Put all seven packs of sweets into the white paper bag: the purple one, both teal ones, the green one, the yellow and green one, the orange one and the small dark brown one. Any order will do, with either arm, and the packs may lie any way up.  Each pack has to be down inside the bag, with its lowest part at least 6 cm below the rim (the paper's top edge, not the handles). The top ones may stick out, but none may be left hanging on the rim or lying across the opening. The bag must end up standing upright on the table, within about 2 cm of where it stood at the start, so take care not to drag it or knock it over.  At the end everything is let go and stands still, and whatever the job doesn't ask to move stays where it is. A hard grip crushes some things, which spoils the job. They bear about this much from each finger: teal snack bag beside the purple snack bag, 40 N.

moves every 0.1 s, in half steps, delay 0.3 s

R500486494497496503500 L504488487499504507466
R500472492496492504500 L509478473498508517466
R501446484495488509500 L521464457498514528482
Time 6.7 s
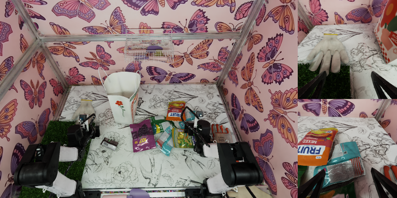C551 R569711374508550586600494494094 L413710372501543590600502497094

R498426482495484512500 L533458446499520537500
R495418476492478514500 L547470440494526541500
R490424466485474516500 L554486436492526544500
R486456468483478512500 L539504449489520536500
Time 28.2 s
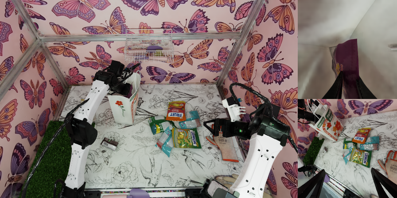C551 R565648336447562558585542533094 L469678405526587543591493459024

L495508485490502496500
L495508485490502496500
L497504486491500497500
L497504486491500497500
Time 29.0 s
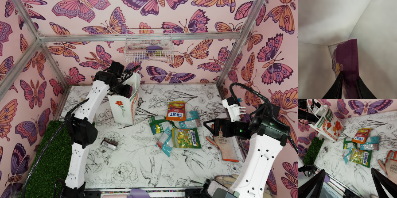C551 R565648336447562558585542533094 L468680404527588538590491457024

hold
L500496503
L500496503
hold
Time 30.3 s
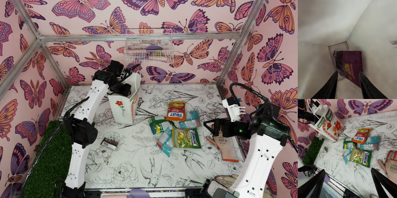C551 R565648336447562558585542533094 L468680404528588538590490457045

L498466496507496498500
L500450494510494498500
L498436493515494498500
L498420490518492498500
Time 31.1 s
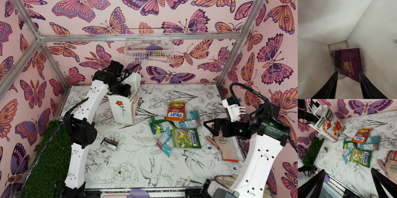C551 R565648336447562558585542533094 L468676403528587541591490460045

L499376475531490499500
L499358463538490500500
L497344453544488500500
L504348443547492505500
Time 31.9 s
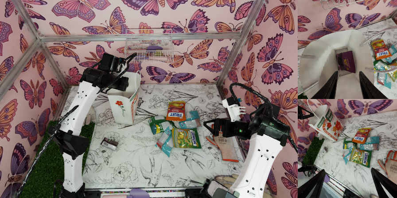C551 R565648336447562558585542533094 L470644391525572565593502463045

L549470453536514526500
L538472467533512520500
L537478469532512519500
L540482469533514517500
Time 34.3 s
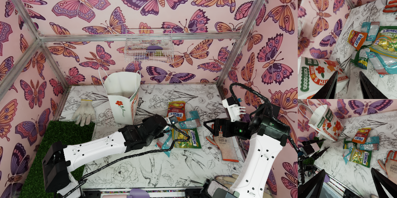C551 R565648336447562558585542533094 L515672351535555576539565435045

L539532479520512513500
L540534477520512513500
L542532479523512513500
L551540474525516515500
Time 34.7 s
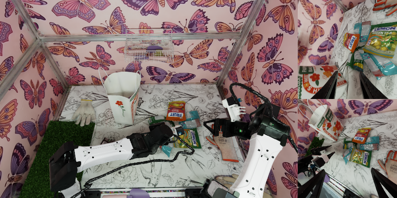C551 R565648336447562558585542533094 L523681345539553576526572436045

L556554470525518520500
L556556470526520522500
L550546476526518519500
L546542480529518519500
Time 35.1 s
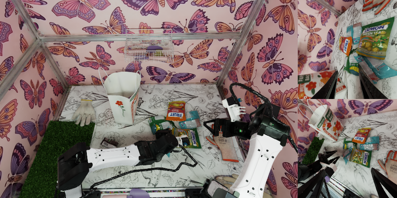C551 R565648336447562558585542533094 L529688341541551575515578439045

L543538486530518517500
L539534487529516516500
L532530492526514516500
L527522495526510513500
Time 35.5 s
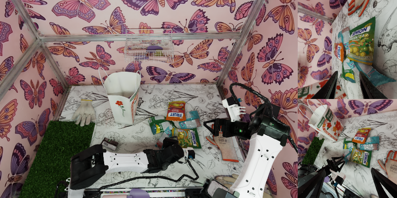C551 R565648336447562558585542533094 L537699337545549575498584446045

L523514499523508510500
L520508499520506508500
L516502501517504505500
L514498499516504504500
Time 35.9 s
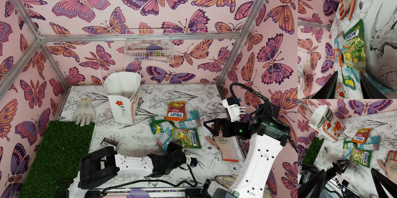C551 R565648336447562558585542533094 L541706336547547575485588455045

L514500499516502504500
L514502499517502505500
L514506499516502507500
L513500501513502504500
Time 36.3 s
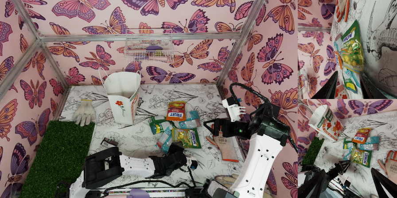C551 R565648336447562558585542533094 L542708336548545575480589459045

L511490502511500500500
L510484501510498495500
L510482501508498494500
L507484501507496496500
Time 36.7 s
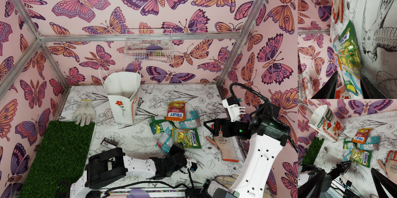C551 R565648336447562558585542533094 L543711336548545576475590463045

L507488501507496496500
L506490500506496497500
L506490500
L504490501
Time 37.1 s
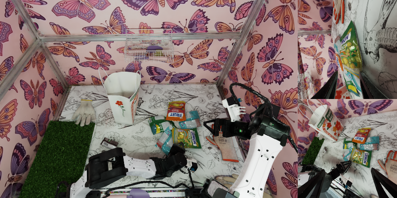C551 R565648336447562558585542533094 L544710336548543577476590465045

L503490503
L501494501
hold
hold
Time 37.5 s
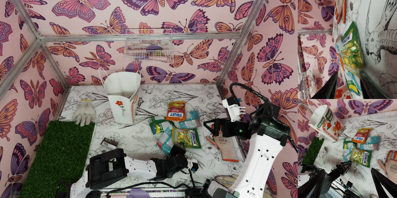C551 R565648336447562558585542533094 L544709336548541578477591466045

hold
L513518504500500500525
L524536509500500500525
L536544523500500500513
L535546533
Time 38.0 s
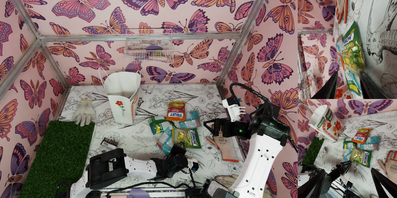C551 R565648336447562558585542533094 L545709336548540578478592466063

L525526526
L521508533
L518500536
L521506539
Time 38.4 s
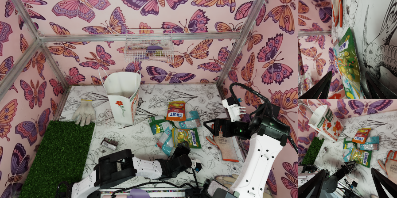C551 R565648336447562558585542533094 L551716338547540578477592467070

L515514531496504504500
L509520522495506506500
L508520515496506507500
L508518515495506506500
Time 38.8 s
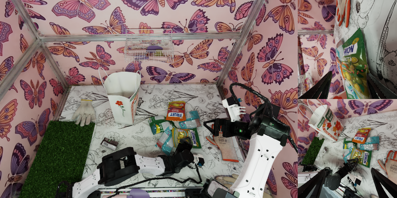C551 R565648336447562558585542533094 L554713344548538580481593468070

L508518518495504506500
L508516521496504504500
L508514521496504504500
L502514515496504504500
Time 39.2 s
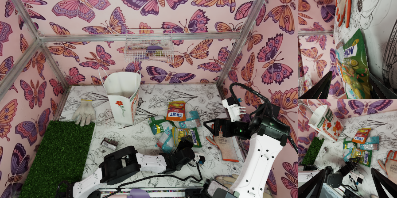C551 R565648336447562558585542533094 L556714346548539579479592467070

L500512511496504504500
L499512507496502504500
L497512506
L497512506
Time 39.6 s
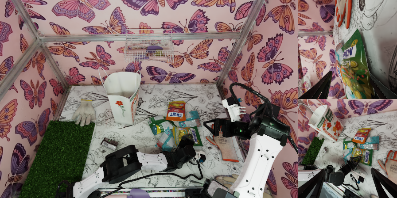C551 R565648336447562558585542533094 L557715348548539578479592467070

L497512506
L497510506
L499510504
L500508500
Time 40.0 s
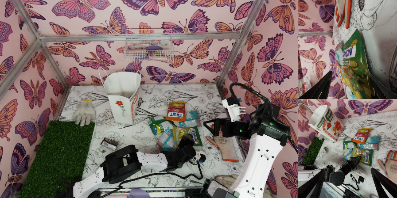C551 R565648336447562558585542533094 L557715348548540578478592467070

L500504497
L501502496
L501502496
L501502496
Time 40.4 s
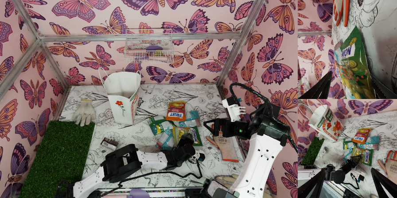C551 R565648336447562558585542533094 L557716349548541578477591466070

L501502496
L501502496
L501502496
L501502496
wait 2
L499502499500502500494
L499502499500500500494
L497500500500500500488
L497500500501500499488
L497498503501498499488
L499496501503498497488
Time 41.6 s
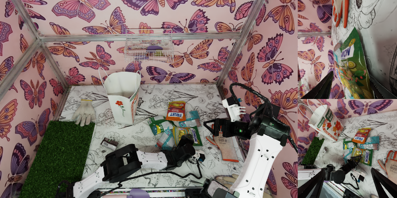C551 R565648336447562558585542533094 L557716349548542577476591465058

L500494503503498497488
L499494504503498497488
L499494504503498497488
L500494503503498497488
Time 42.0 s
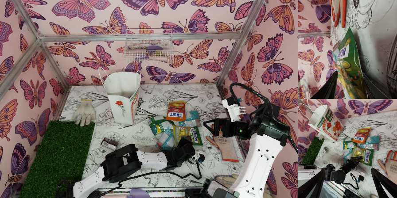C551 R565648336447562558585542533094 L557717349548542577476591465042

L500494503501498499488
L500492503501498499488
L500494503501498499488
L500494503501498499488
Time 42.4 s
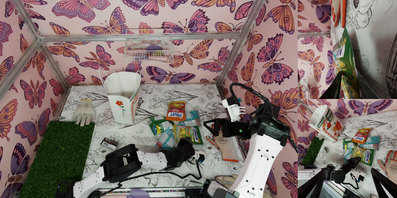C551 R565648336447562558585542533094 L557717349548542577476591465025

L500494503501498499488
L500494503501500499489
L501494501501500499489
L501496501501500499494
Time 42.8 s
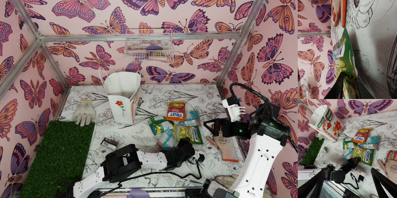C551 R565648336447562558585542533094 L556717349548542577476591466020

L501496499500500500494
L496484496498496496494
L491472492495494490504
L481448488492488482500
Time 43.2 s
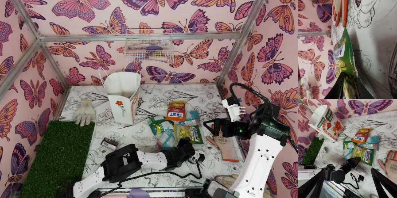C551 R565648336447562558585542533094 L556716349548541578477591466020

L472426483488482475500
L458392477486476465500
L450364478484472458500
L436350478484468452500
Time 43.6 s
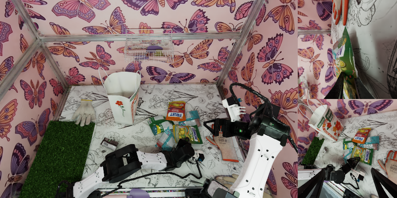C551 R565648336447562558585542533094 L554715347546542579483591462020

L427352481483466451500
L416366482481464453500
L409382484481464455500
L403392487483464457500
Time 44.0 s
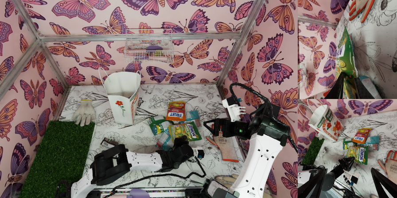C551 R565648336447562558585542533094 L547698345544538582505590456020

L399394488484464458500
L396394491484464458500
L395394495486464457500
L392398498487464458500
